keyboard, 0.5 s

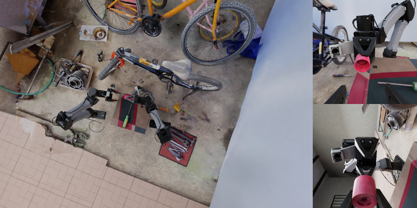R -226 1058 132, -99 0 16, 0 100 0, 31. L -304 1061 143, 99 1 -17, -17 -2 -99, 59. Camera 1445, 1 100 8, 100 -1 0

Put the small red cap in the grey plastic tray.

R> x31 L> d45 r3 s5 e1
